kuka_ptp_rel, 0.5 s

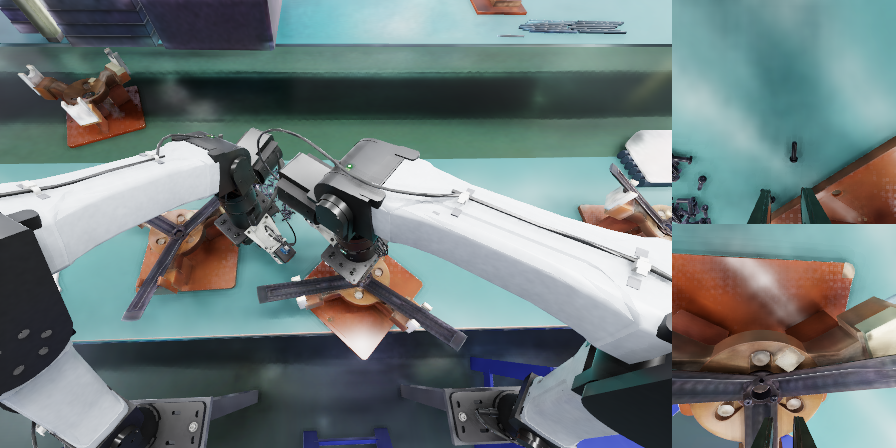R joints 51 109 95 -78 10 2, 244 -59 132, 12 -14 -98, 74 -65 18, 13. L joints -28 113 83 -58 -3 106, 333 148 52, 4 3 -100, -73 69 -1, 19. Camera 69 -1 586, 47 -3 -88, -3 -100 2

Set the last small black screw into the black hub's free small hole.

R: PTP_REL {A1 6.88, A2 -4.55, A3 -6.47, A4 10.80, A5 16.43, A6 1.93}
R: GRIP(12.8)
L: PTP_REL {A1 -0.08, A2 0.09, A3 0.03, A4 -0.01, A5 0.00, A6 -0.05}
L: GRIP(19.0)
